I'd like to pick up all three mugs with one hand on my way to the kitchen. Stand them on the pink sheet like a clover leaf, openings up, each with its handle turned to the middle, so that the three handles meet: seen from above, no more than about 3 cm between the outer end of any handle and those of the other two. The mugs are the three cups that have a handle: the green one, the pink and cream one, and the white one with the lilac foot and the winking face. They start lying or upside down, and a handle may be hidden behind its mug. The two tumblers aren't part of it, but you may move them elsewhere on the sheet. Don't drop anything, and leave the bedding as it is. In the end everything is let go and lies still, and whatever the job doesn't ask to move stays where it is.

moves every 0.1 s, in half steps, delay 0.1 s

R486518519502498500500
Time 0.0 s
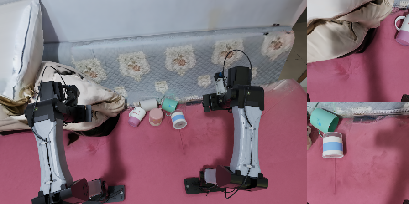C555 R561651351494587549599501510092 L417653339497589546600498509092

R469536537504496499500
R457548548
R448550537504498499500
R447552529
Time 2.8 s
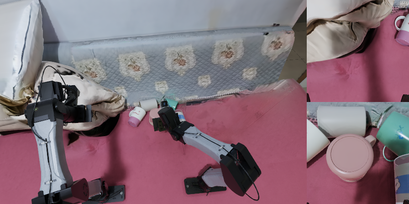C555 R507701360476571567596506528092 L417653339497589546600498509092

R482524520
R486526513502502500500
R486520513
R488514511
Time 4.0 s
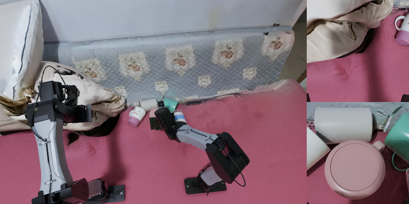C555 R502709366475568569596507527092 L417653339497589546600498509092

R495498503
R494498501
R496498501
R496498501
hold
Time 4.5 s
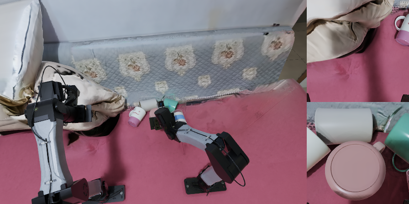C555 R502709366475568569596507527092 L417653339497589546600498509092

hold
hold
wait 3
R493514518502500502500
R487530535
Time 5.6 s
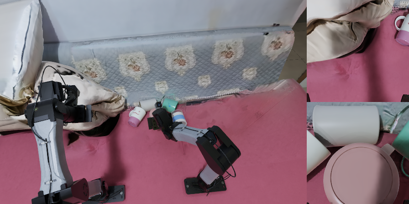C555 R498714370474566570596508527092 L417653339497589546600498509092

R494520532
R493510534
R492494530
R490486533
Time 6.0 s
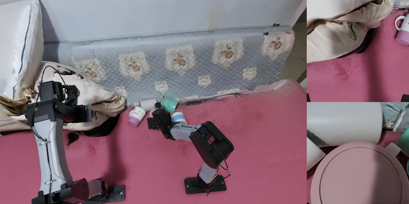C555 R498720372475568569596508527092 L417653339497589546600498509092

R490486531
R488490533
R490492533
R490492533
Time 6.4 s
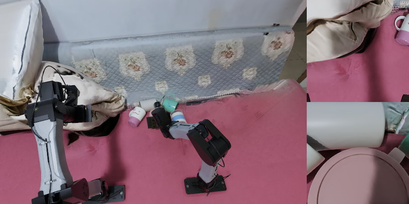C555 R497721374474567569596508528092 L417653339497589546600498509092

R492488530
R493484526
R496482523
R496480521
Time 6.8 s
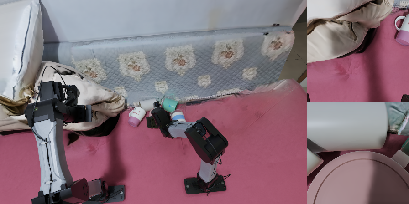C555 R496723376474567569596508528092 L417653339497589546600498509092

R496480521
R495484517
R496492509
hold
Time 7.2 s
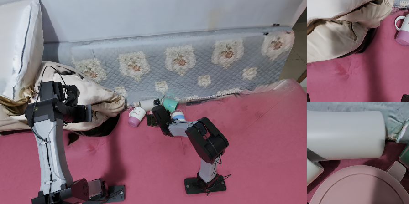C555 R496720378473566570596509528092 L417653339497589546600498509092

hold
hold
hold
hold
R502500500500502500460
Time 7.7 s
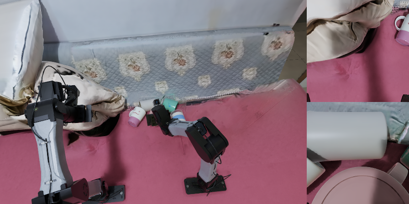C555 R496720378473566570595509529092 L417653339497589546600498509092

R502500500500502500460
R500500500500502500460
R500500500500502500460
R500500500500502500460
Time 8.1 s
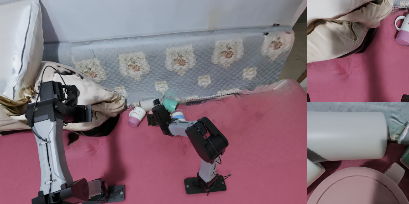C555 R496720379472566570595509529083 L417653339497589546600498509092

R500474500 L514500499506514499460
R500450500 L529502500512528500460
R496438493491502508490 L540498496520540498462
R489428486485502517490 L549490490524546499481
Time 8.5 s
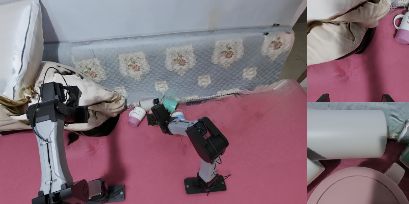C555 R496720378475570567596507529083 L418655340500588547600499503048

R478428484477504529490 L553484487526550499491
R470432484475506538490 L553486487529552500500
R467442480469508541490 L553488487529552500500
R468450474467508541490 L552488485529552500500
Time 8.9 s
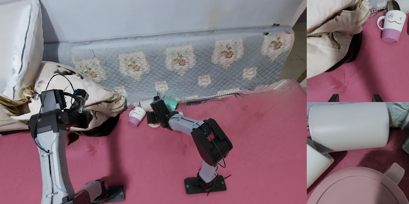C555 R495715374471578556595517524083 L425655338511582556598500480035

R465450470466510542490 L550484484531550502500
R465450468464510542490 L548484484531550502500
R465446468464512542490 L549484482533548502500
R465446468464512542490 L550484484533548503500
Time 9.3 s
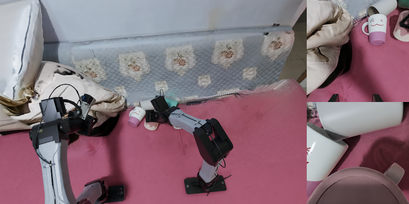C555 R492713370464583543593533515083 L430655336522576561592505461035

R465446466461512540490 L551484482535548503500
R466446464461512538490 L551484482535548503500
R466444464461512538490 L551486480535546503500
R466446464458512537490 L551486482537546503500
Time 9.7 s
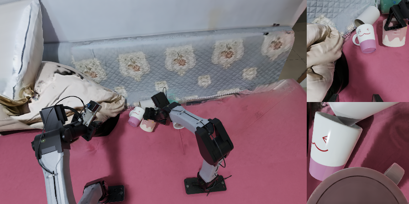C555 R488709365452584526586550498083 L437654333535566566580516442035

R468444462456512535490 L553486481537546503500
R468442464456512535490 L553488481537544503500
R470444463454510534490 L558492482537544503500
R472444461453510532490 L562496483537546503500
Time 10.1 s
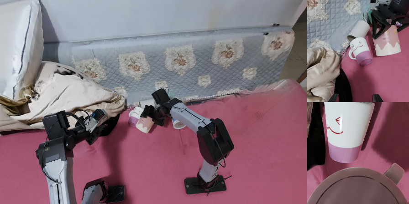C555 R484702360442581512578559480083 L444654332546556569566530431035

R472444463451510532490 L572508502531540500500
R472444461451510530490 L577518519522532500500
R480458471462506524490 L557518511507518496500
R480456471462506522490 L525514501495504495500
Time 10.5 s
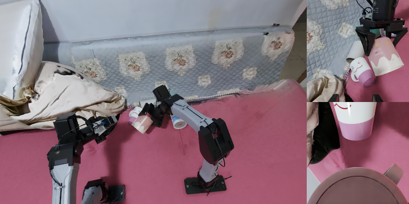C555 R481695355433574499569562462083 L454656334559545567550545426035

R482450469458506523490 L504502499497496495500
R481440465452508524490
R481434465450508526490 L504498497
R483432467450508526490 L503496495
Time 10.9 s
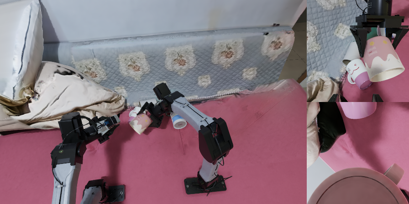C555 R479689351427567488562558447083 L455657334559545566550544425035

R487438468454506524490 L504496497
R488444472459504520490 L504498497
R491452475465502517490
R492458479470502514490
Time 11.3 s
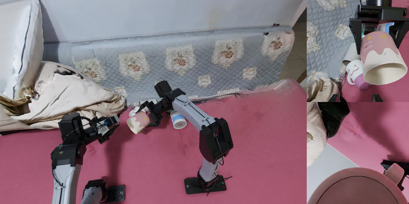C555 R478683348422559480555552435083 L456657334560545567551543426035

R494462483474502513490
R495464485478502513490
R497466484480502512490
R499466484480500510490
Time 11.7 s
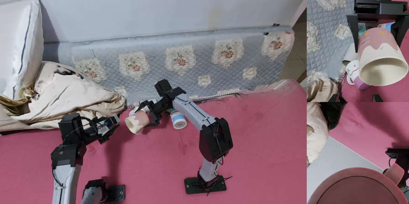C555 R477679346419553475552546428083 L456657334560544567551543426035

R499468484482500510490
R498470488486500511490
R498478490489500508490
R498482492491498508490
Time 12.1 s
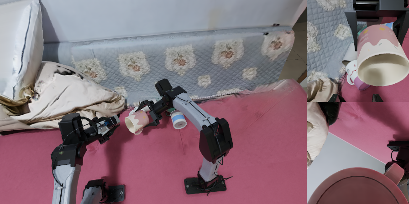C555 R477676345418550473551542425083 L456657334560544567551543426035

R498482492493498507490
R498484492495498507490
R499484494495498507490
R499486494495498505490
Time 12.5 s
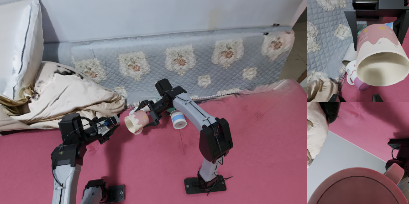C555 R477676345417549472550541424083 L456657334560544567551543426035

R499490496
R500494498
hold
hold
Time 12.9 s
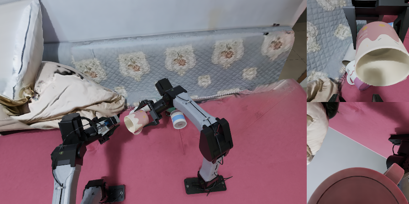C555 R477674344417547470550541424083 L456657334560544567551543426035

hold
hold
L515512522498502500500
L526522540498504498500
L520526537493500497500
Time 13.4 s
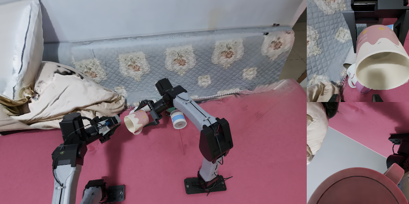C555 R477674344417546470550541423083 L458656335562542566549546426035

L511538536487494498500
L509532537490492500500
L505522525494492499500
L505524524492490500500
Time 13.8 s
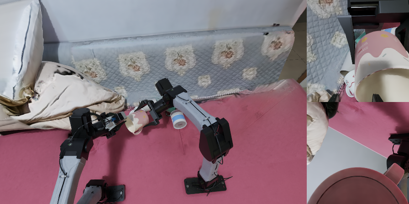C555 R477674344417546470550540423083 L462660340564542564547544423035

L505522524494490501500
L507522525494492501500
L503524524492490502500
L500522522492490502500
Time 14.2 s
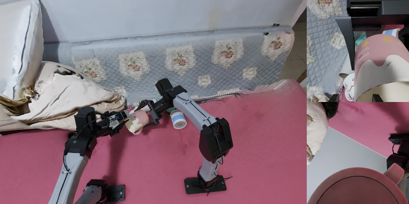C555 R477674344417546470550540423083 L465662343565542564548543423035

L500520522495492503500
L500518520495492503500
L502518520495492503500
L499516516495492503500
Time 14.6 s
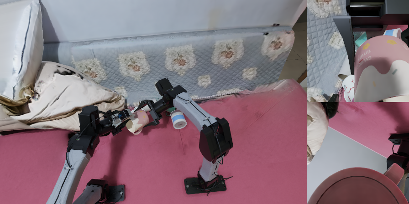C555 R477674344417546470550540423083 L467663345564543564548542423035

L495514513496492501500
L492512512496492501500
L492510510496492501500
L492510510496492503500
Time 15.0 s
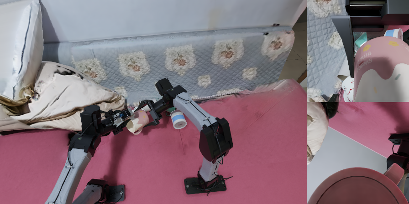C555 R477674344417546470550540423083 L468664346564543564548542423035

L492510510496492503500
L493508507496494503500
L495506505498496500466
L496502503498498500466
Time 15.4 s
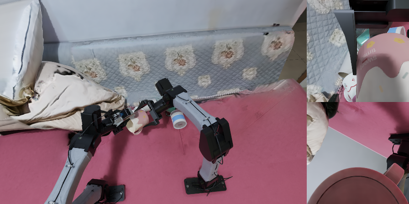C555 R477674344417546470550540423083 L467665347562544565550541424024

L498500502500500500488
R498504500511498502490 L498498500495498497495
R498504500513496504490 L498498498495498495495
R498504500511496502490 L498498498495498495495
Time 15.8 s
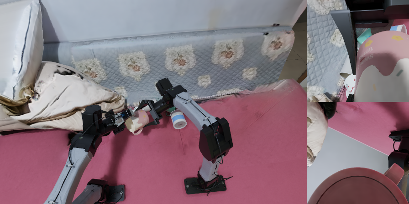C555 R477674344416546470549536421083 L467665347562544565548545425006

R500504498509498502490 L500498498495498495495
R500504500509498502490 L500498498495498495495
R502504500508498500490 L500498498495498495495
R504502497508498498490 L502496498494498493495
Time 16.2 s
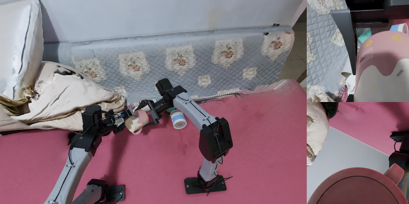C555 R477674345416545470548538421083 L467665348561544566548546425006

R502502500508498498490 L502496498494498493495
R502500498506498501490 L502494498494498493495
R504500499506498501490 L502494498494498493495
R504500499508498500490 L502494500496498493495
R502498500508498500490 L502492500499500494495
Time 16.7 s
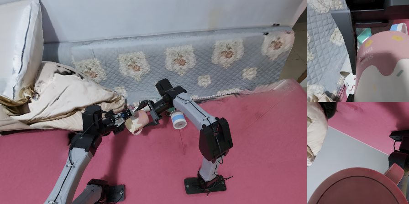C555 R477674344416545469549537421083 L467666347561545565548545424006

R502498500508498500490 L502494500497500495495
R502498502508498500514 L502494500
R502498500508498500508 L502492500
R502498500508498500509 L500492500
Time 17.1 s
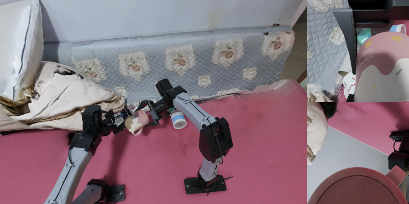C555 R477674345416546471550542424087 L466667347561546564552538424006

R501498494483506497500 L508488500518510511495
R499502494474508495500 L508488500524514518495
R498502492473508495500 L504492501524514520495
R499502494473508495500 L500496502522510520495
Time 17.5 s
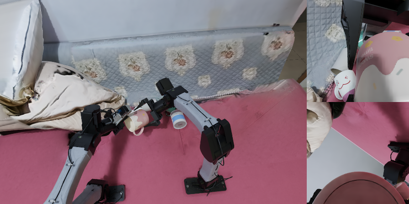C555 R477674345416548473551551431091 L466666347562545564557529423006

R504498497474508495500 L500496502520510520495
R508494500477508496500 L498500500518508519495
R503494504484506499500 L496502501513506516495
R506490509488506500500 L495502503511504514495
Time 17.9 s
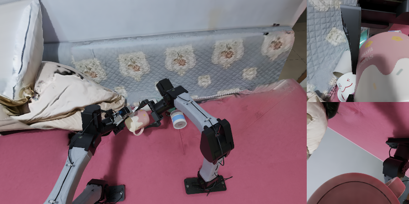C555 R478674344417548471552545427091 L467665347563544564553535423006

R511488512488506500500 L493504504508502511495
R509488515490506500500 L495504503506500507495
R510486518494506501500 L493504504503496505495
R510484518494504501500 L493504504
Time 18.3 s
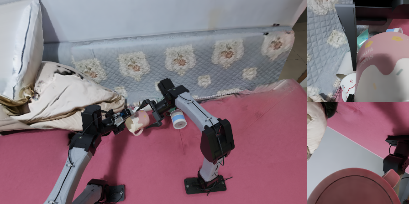C555 R480674344417547470551543426091 L468665347563544563549540423006

R507486517494504501500 L495504503
R503490516 L495506503
R499492515496504501500 L498506502
R498494513494504501500 L498504500
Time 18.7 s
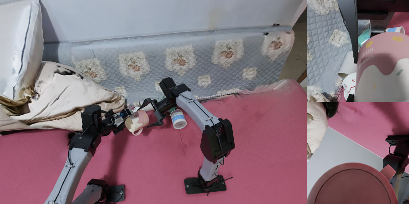C555 R481673344417547471551543426091 L467665347562544565549542424006

R498494513494504501500 L498504500
R498494513494504501500 L500504500
R498494511494504499500 L502504500
R497496507494502499500 L502504498
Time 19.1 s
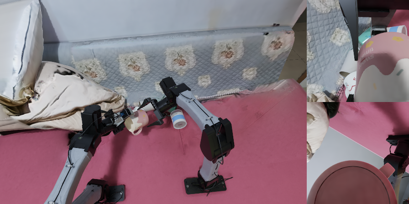C555 R481672345417547471550543425091 L467665347561544566550543425006

R498496502 L504504497
R498498502 L503504495
L505504495497504496495
L505504495
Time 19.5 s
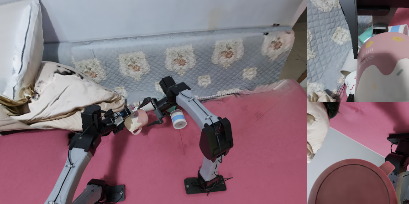C555 R481672346417547471550541424091 L466665348560545566551543425006

L505502495
L505500497
L504500497
hold
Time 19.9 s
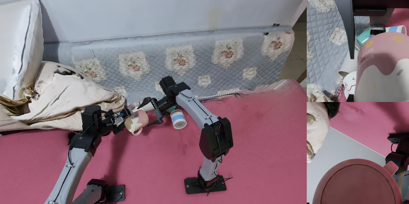C555 R481672346417547470550541424091 L467665347561545565550542424006

hold
hold
hold
R504498501
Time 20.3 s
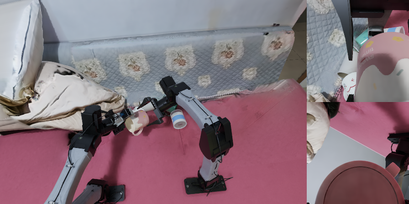C555 R481672346417547470550541424091 L467665347562544564550542424006

R511494504
R515492505
R516492507
R518490509507498503500
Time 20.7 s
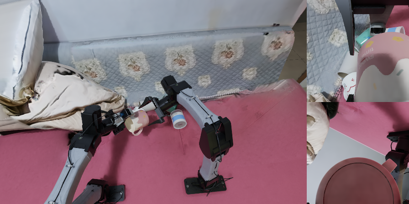C555 R483671346417547470549538422091 L467665347562544565550542424006

R518488511507498503500
R531492520515496505500
R541496531526494507500
R546510544541490510460 L495516507484492501495
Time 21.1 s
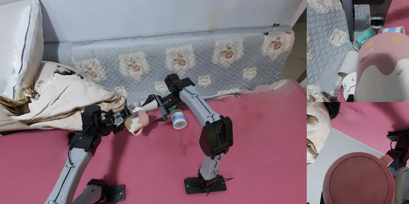C555 R486669348417547471549538421091 L467665347562544565550542424006

R545520550553486512460 L491532514469484500495
R542530547557484511460 L484538522462476502495
R540534545561484508475 L481518528466472503495
R539540543560484506487 L479508529468470504495
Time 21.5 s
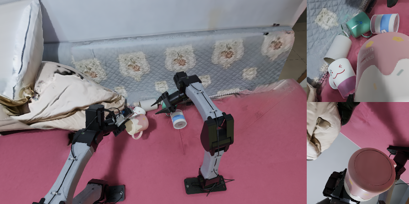C555 R495671357414547479548557433036 L465675347558558558555526420006

R541548541558482503500 L479510527469468506495
R544560536555482499500 L478514523467468511495
R544566534555484497500 L478516521468468513495
R543566532555484497500 L477514519470468514495
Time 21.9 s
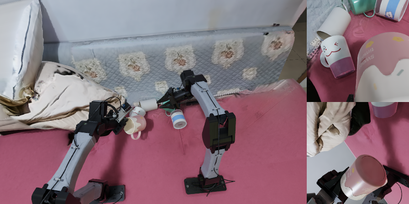C555 R501674366413548489547577457029 L461681349547573550566509425006

R542562528552484496500 L477512517470468514495
R542562528552482494500 L478512513471468516495
R544564526552482494500 L478512513471470518495
R544566526552482494500 L477512509471470518495
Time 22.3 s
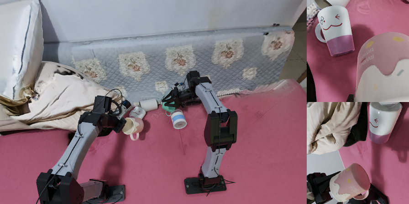C555 R508680373413549498548586483029 L458687348534586538576498435006

R544566524551484492500 L477514509471470520495
R543564522551484492500 L476512505472470522495
R542562518551484490500 L476512503472470524495
R544562518551484490500 L476512503472470524495
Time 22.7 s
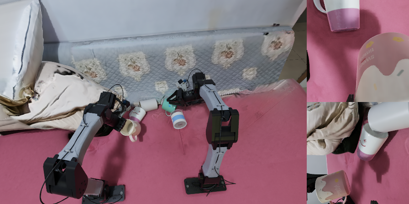C555 R514685378413549506549587507029 L454692347523594524584493447006

R544564516549484488500 L476512503473470526495
R544564514549484488500 L478512500473470526495
R541564512548484486500 L479514498473472526495
R541562510548484486500 L481516498473472528495
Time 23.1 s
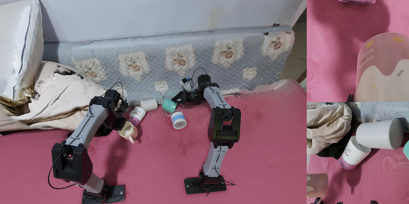C555 R521691384414548515550580533029 L450696344510599505592493462006

R540562508548484486500 L481520496473472528495
R540560504546484485500 L485542499478476525495
R535558501542484485500 L488560502484480522495
R526548497534486487500 L492556500489486516495
